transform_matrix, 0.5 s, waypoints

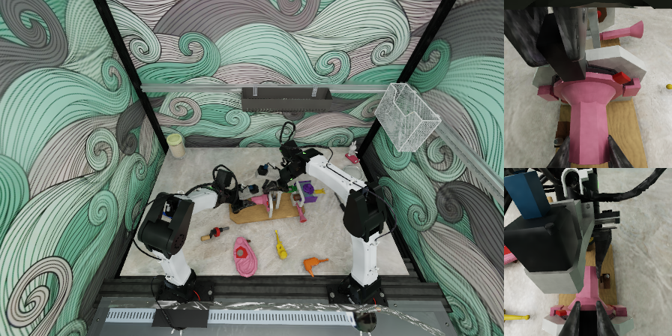R 351 18 161, -10 71 -70, 99 15 1, 16. L 342 69 84, 23 -77 -60, -97 -15 -17, 35. Camera -132 66 861, 65 1 -76, 1 -100 0
right matrix: -0.111 0.988 -0.105 0.351 0.689 0.152 0.709 0.018 0.717 0.006 -0.697 0.161; gripper: 0.016
left matrix: -0.041 -0.973 0.229 0.342 -0.625 -0.154 -0.766 0.069 0.780 -0.175 -0.601 0.084; gripper: 0.035

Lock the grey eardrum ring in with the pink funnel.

right matrix: -0.105 0.988 -0.111 0.351 0.696 0.153 0.702 0.017 0.710 -0.003 -0.704 0.157; gripper: 0.000
left matrix: -0.062 -0.969 0.237 0.344 -0.621 -0.149 -0.770 0.062 0.781 -0.195 -0.593 0.085; gripper: 0.000
